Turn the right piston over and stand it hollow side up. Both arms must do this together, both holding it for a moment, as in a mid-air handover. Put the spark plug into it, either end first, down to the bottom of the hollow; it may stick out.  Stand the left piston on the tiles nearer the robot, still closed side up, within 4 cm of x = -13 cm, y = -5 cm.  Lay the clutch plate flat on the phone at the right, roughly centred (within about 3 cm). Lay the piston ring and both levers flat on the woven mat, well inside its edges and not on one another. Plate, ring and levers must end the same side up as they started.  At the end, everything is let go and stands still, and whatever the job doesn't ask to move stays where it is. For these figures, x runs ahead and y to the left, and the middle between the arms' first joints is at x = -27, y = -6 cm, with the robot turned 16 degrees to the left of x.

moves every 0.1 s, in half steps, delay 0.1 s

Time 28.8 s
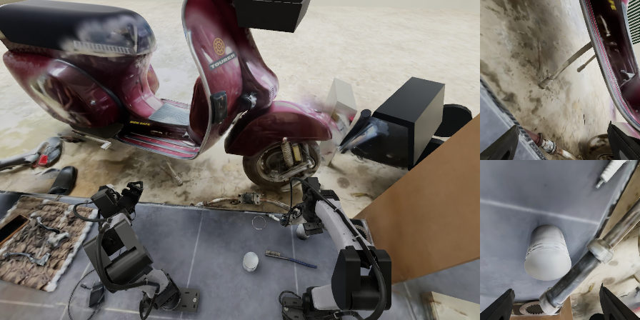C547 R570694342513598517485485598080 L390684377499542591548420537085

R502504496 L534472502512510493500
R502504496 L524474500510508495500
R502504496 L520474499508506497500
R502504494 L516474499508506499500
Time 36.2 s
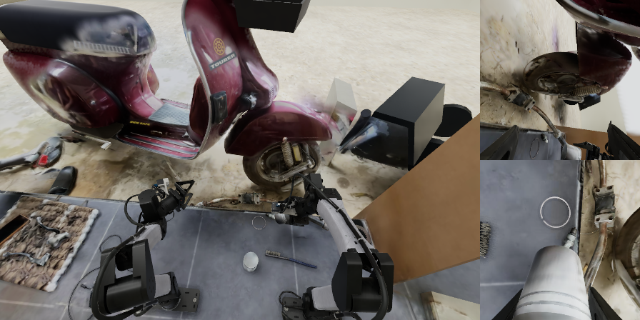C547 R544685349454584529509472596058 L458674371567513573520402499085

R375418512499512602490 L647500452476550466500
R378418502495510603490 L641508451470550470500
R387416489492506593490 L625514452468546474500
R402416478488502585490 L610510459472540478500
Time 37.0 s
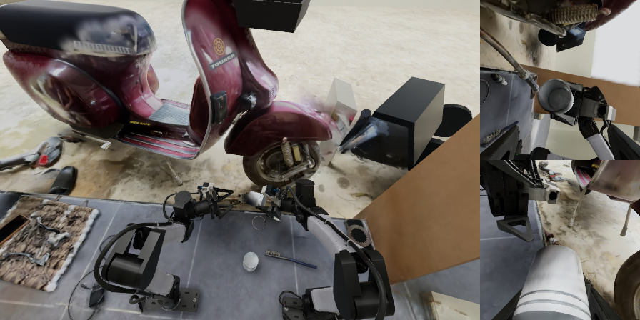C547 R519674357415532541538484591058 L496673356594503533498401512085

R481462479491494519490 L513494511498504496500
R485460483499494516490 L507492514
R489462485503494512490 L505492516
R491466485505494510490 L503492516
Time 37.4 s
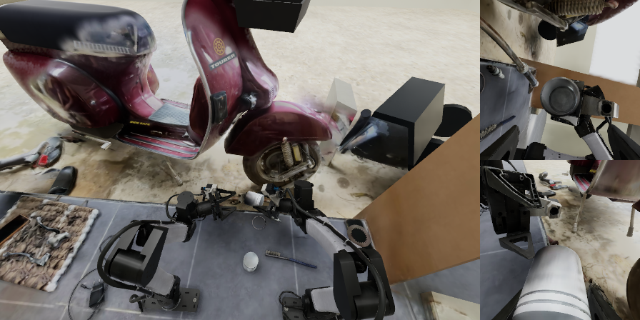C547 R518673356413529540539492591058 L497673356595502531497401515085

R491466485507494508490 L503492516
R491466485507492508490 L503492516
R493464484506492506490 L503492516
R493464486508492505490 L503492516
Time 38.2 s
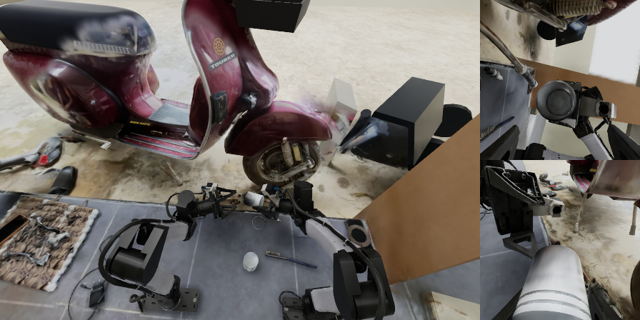C547 R517674356413529540540494592058 L498672357595501531497401514085

R493462488510494505490 L500500504
R493462488510494505490 L500498504
R493462488510494505490
R493462488510494505490
R493468488508494505490
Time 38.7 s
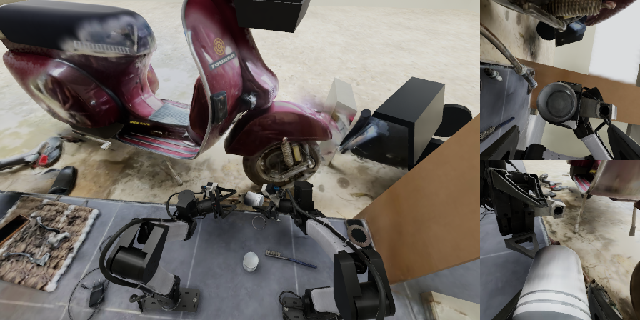C547 R517672355413528540539492592058 L498672357595501531497401514085

R495478492504494504490
R498490496
R498492500
R500494500
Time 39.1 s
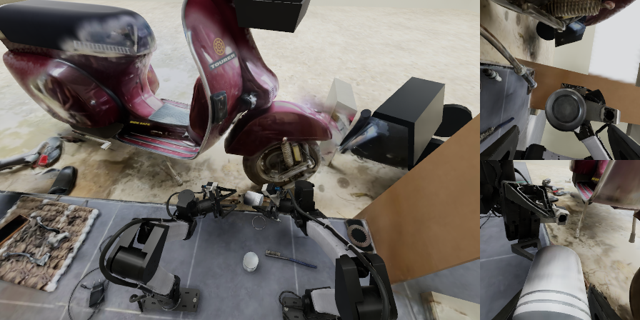C547 R516670354411526538537491592058 L498672357595501531497401513085

R500494502
R500494502
R500494502
R500494502
R500494502
R500492502
R500492504
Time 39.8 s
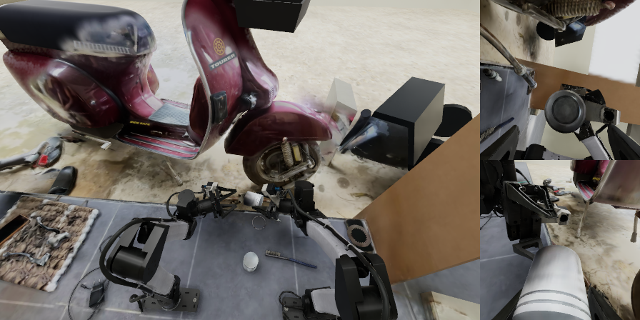C547 R516670354411526538537492593058 L498672357595501531497401513085

R500492504
R500492504
R500494504 L524500502
R500494502502500500490 L548500505
R500496502 L565498508
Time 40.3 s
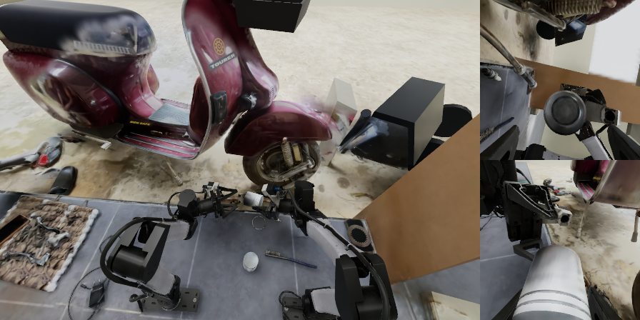C547 R516670354411526538537492593058 L502672357596501529497401513085

R500496502 L565498512
R500496502 L551498515498492498500
R500494502 L539502515498492498500
R500494502 L527502514498492498500
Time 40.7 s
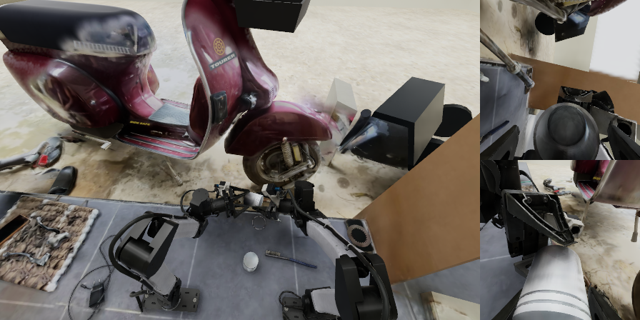C547 R516670354411526538537492593058 L512672357596501528497401514085

R500496502 L521498513500494500500
R500494502 L513496509500494500460
R500496502 L505498508500496500460
R500496502 L500504504500496500460
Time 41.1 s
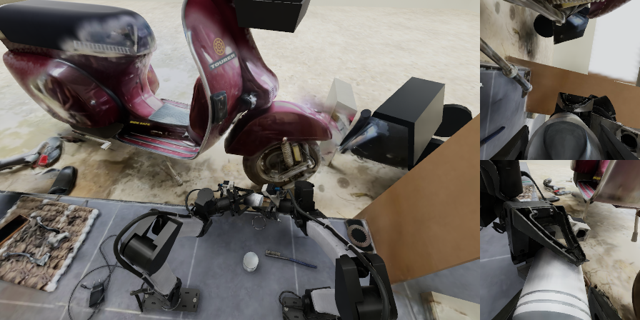C547 R516670354411527538537493593058 L515671359595500530496401513057

R498492502 L500508502498496502460
R498492502 L498508502498496502460
R498492502 L498508502498496502460
R498492502 L490510505
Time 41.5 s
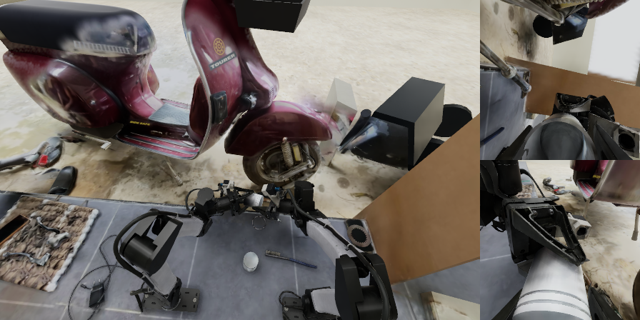C547 R516670354411527538537493592058 L515671359596500530496401513057

R498492502 L483510509
R498492502 L477510510
R498492502 L475512510
R500492502 L475512510
R502494500 L477512510
R502494500 L479512509
R502494500 L479512509
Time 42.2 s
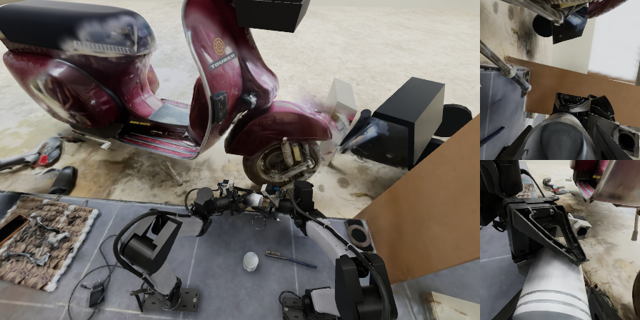C547 R516670354411527538537493592058 L514670359596500529496401513057

R502494500 L479512509
R502494500 L479512509
R504494502 L479512509
R504494500 L481512509
R502494500 L481512509
R500494498 L479512509
R500494498502498500514 L479512509
R500496500500500500511 L479512509
R500496500500500500529 L481512509
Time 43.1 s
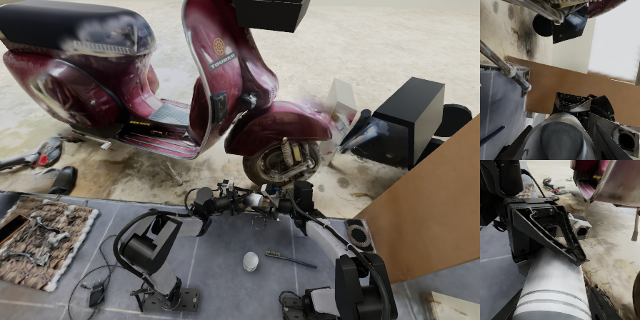C547 R515669353411526537536491593069 L513671360595500530496401513057

R504508504496504498519 L488510503
R551516489494506496510 L476508500500502500490
R596514474494506496500 L458508501502506500490
R609526487501512482486 L453514493513506515490
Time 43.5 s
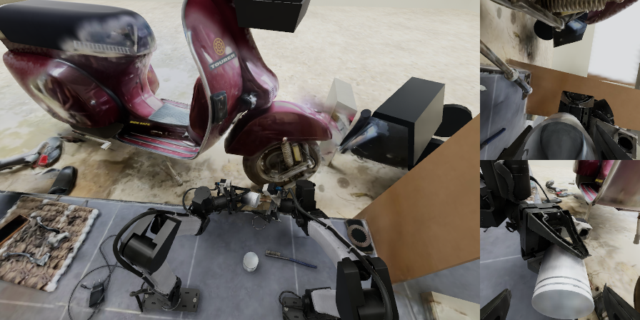C547 R522669351411527537538496593087 L509671362595500532496401513057

R592536504512512469486 L460520479522508533490
R572554525517512453476 L467514460543512549490
R569572538514516443483 L467490454568516556490
R567586544506520437476 L469480460584518559490
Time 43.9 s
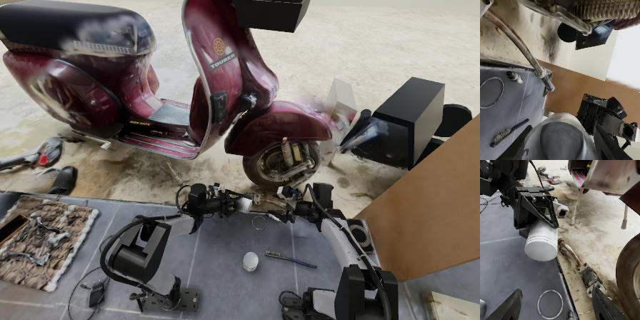C547 R533670352418537543540484590058 L502682356593526527521404517057

R569598540496522434483 L470478474592518560490
R562608530488520445488 L471484482590516562490
R554614525483518455500 L471492484587516566490
R541624513478516467500 L470500478583516569490
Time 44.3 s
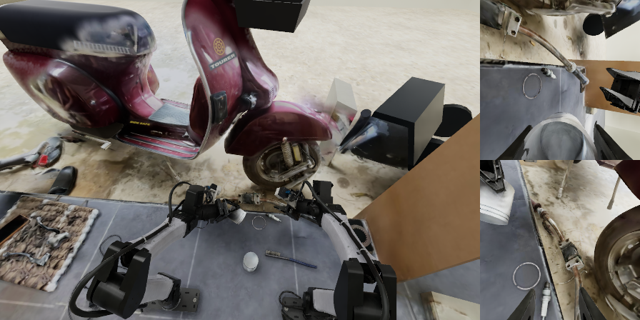C547 R540680357433555550542472587038 L496685349583547531552416486057

R530630504476514474500 L466504478579514569490
R523638488473514480500 L462512478575510569490
R515642477467512482500 L458532477567508572490
R510624473469510486500 L456548477559504576490
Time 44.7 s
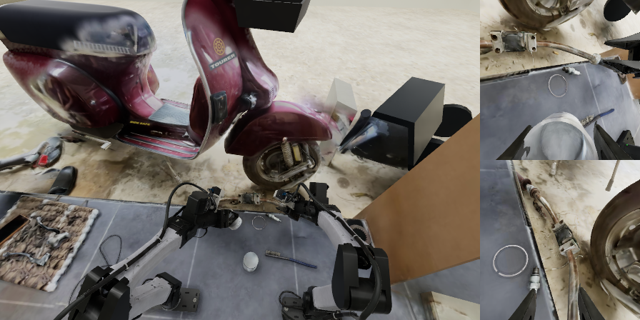C547 R543692361440562552543470585038 L493685344568559544573448455057

R510606473473510488500 L457552483557502576490
R510582473475508492500 L457560489545498567490
R508568471476508494500 L456570495532492560490
R506560472478506493500 L462572501517488545490
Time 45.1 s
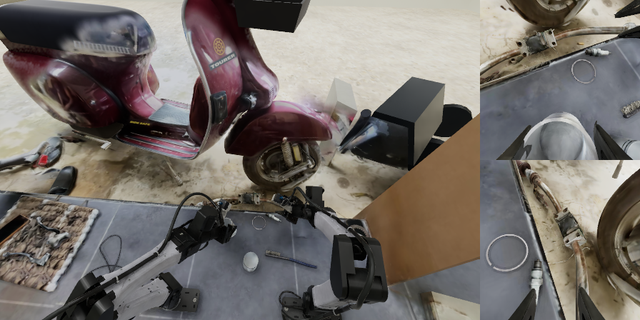C547 R544698361443565551543471585038 L490694340549568555582486445057

R506558472478506495500 L470572504508488534490
R506556472478506495500 L474562502502490524490
R506556472478506495500 L478554495497494520490
R506556472480506495500 L482544493495496516490
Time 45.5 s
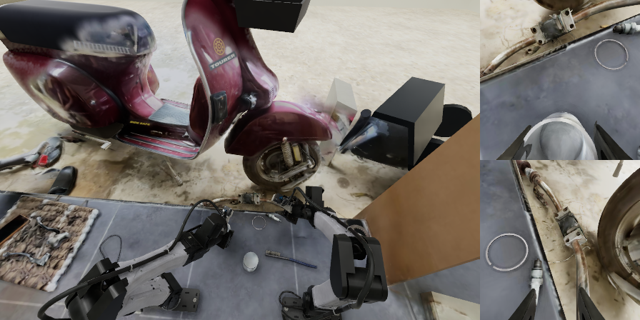C547 R544698361443565551543471585038 L487704340536574557585499448057

R506556472480506495500 L483542491493498514490
R506556472478506495500 L485540491493500513490
R506556472478506495500 L487536491495500510490
R506556472480506495500 L489524493496500506490
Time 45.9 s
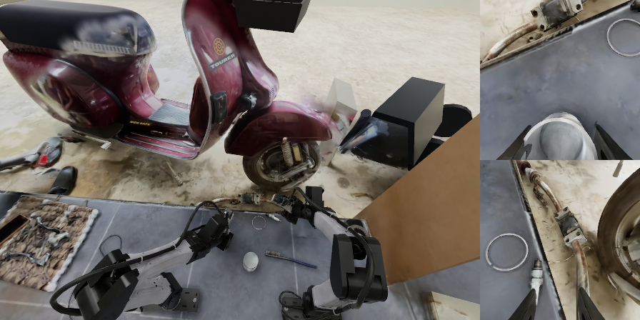C547 R544698361443565551543471585038 L486709340532578554586501448057

R506556472480506495500 L487522491496500506490
R506556472478506495500 L487520489496500506490
R506556472478506495500 L487520489496500506490
R506556472480506495500 L487520489496500506490
R506556472478506495500 L487520489496500506490
R506556472478506495500 L487520489496500506490
R506556472480506495500 L487520489496500506490
R506556472480506495500 L487520489496500506490
R506556472478506495500 L487520489496500506490
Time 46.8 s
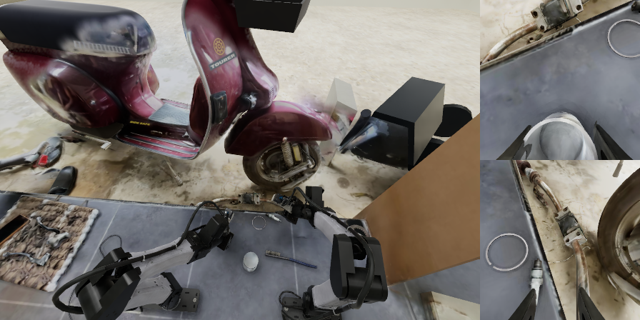C547 R544698361443565551543471585038 L486709340532577555586501448057

R506556472478506495500 L487520489496500506490
R506556472478506495500 L487520489496500506490
R506556472478506495500 L487520489496500506490
R506556472480506495500 L487518489496500506490
R506556472480506495500 L487520489494500506490
R506556472478506495500 L487520489494500506490
R506556472478506495500 L487518489496500506490
R506556472478506495500 L487518489496500506490
R506556472478506495500 L487518489496500506490
R506556472480506495500 L487518489496500506490
R506556472478506495500 L487520489494500506490
R506556472478506495500 L487518491494500506490
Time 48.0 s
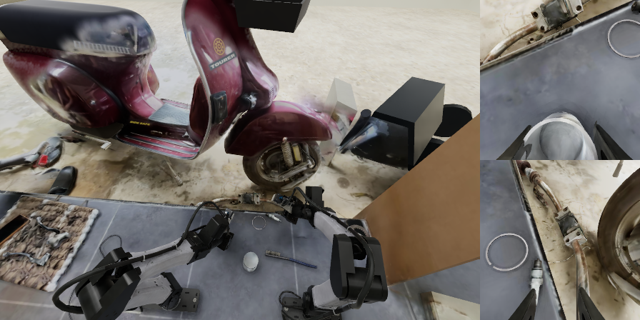C547 R544698361443565551543471585038 L486709340532577555586502449057

R506556472478506495500 L487518491494500506490
R506556472478506495500 L487518491494500506490
R506556472480506495500 L487518491494500506490
R509574459470506494504 L487518491494500506490
R515594449461504493500 L489518491494500504490
R515606447461506491500 L489518491494500504490
R515606455469506488500 L487518489494500506490
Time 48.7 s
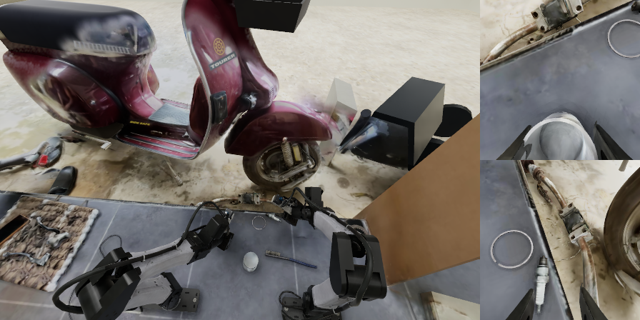C547 R544703359443568546543478587041 L486709340532577555586502448057

R515600457473506488500 L487518489494500506490
R513598457471506488500 L487518491494500506490
R511594453469506490500 L489518491494500504490
R509590451469504492500 L487518491494500504490
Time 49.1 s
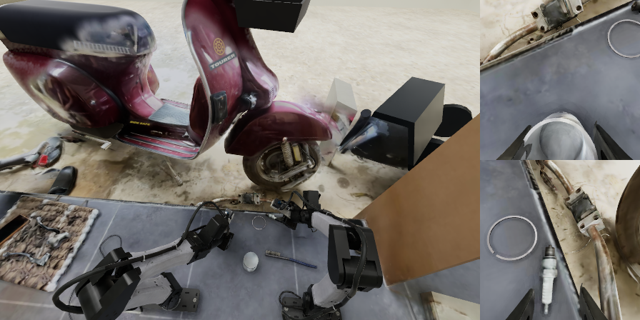C547 R545710358446572543544481588041 L486709340532577555586502448057

R507588449468504494500 L487518489494500506490
R505586448468502494500 L489518489494500506490
R505582450470502494500 L489518491494500504490
R505576450472502494500 L487518491494500504490
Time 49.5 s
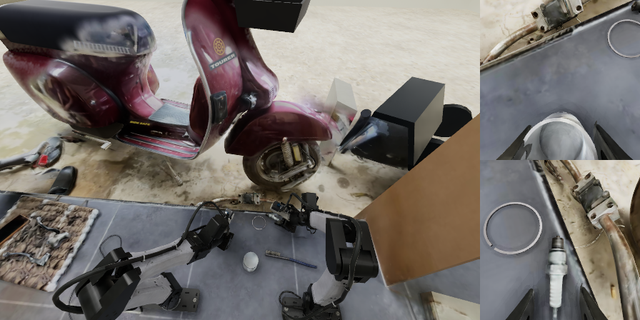C547 R544716356445574538544487589041 L486709340532577555586502448057

R507570451471502492460 L487518489494500506490
R509570449471504492460 L489518489494500506490
R513566453473504488483 L487518491494500506490
R515566455475504488491 L487518491494500506490
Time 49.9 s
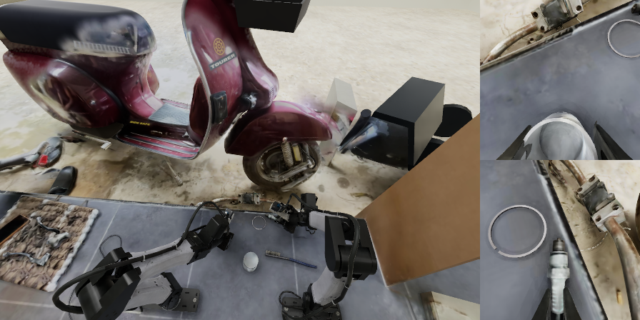C547 R543716356442573537543489589010 L486709340532577555586502448057

R515566455475504488491 L487518491494500506490
R515566455475504488491 L487518491494500504490
R515566455475506488491 L487518491494500506490
R515566455475506486491 L489518489494500506490
R515566455475504486491 L489518489494500506490
R515566455475504488491 L487518491494500504490
R515566455475504488491 L487518491494500504490
R515566455475504488491 L487518489494500506490
R515566455475506488491 L489518489494502506490
R515566455475506486491 L489518491494500504490
R514540465485504489491 L489514493496500504514
R510512475493504490491 L493510492496500504508
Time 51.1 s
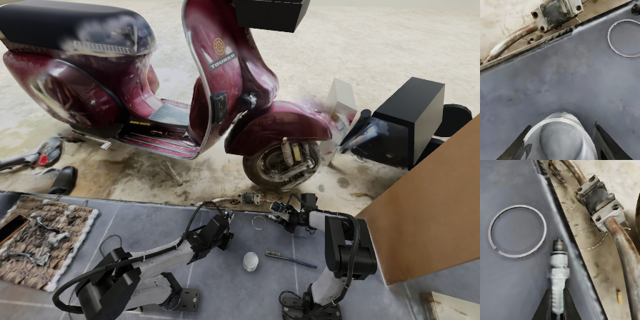C547 R543716356442573537543489589010 L486709340532577555586502448058

R509462491511502491491 L496504496498500502523
R507414508530500496491 L509480507504500496514
R513400483527494480491 L517432517519500481510
R521412455514488463491 L524388522532500468500
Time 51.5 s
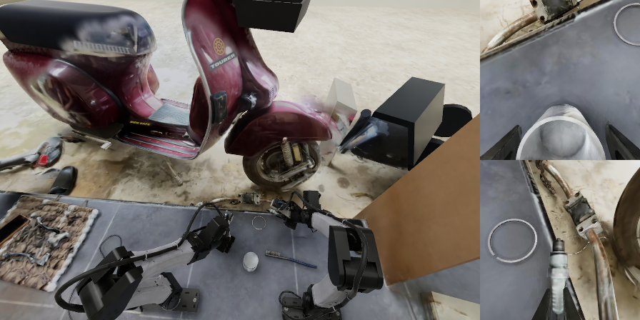C547 R544702357444568547542474587010 L485711339530579554586503448081

R539434425500484440491 L546378535526508470491
R553442416499482422491 L561400544513516481490
R564452408498480410491 L582426555498524494482
R574456405496480404491 L596438558490530499487
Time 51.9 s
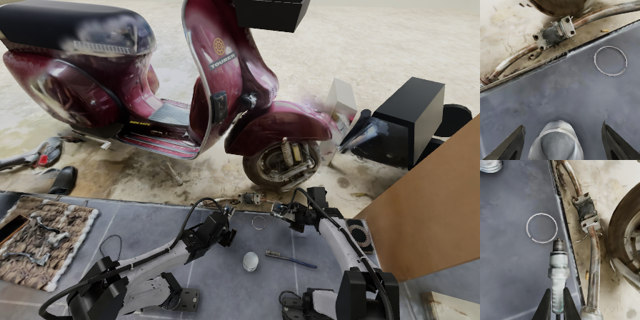C547 R547688342461583540524467591010 L491698344538573557583500445066

R578462411496482406491 L600448560486534501482
R581464416494484410491 L602450559486534501487
R576472431495490420491 L602452559486534501481
R570474443495494428491 L604456561486534501487
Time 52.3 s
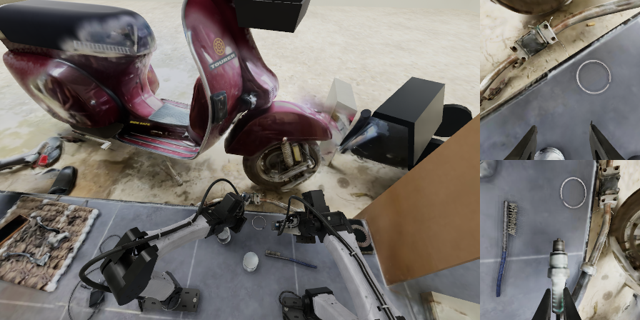C547 R553679326490593536497464593010 L505697352538583540574498433042

R559484460494498444491 L594482558488532503484
R552490472495502456491 L586506554488528505490
R543498483496504466491 L557532536494518506495
R535502486494502472491 L538542524500508504500
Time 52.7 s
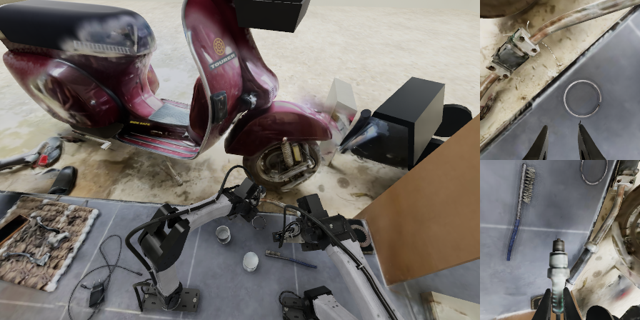C547 R557675321506593536487465593010 L516703359535590526566497425027

R529504490495504478491 L523528517
R526506492495504482491 L519518513506500498500
R522506493495504484491 L512506505
R519508491495504484491 L508502501
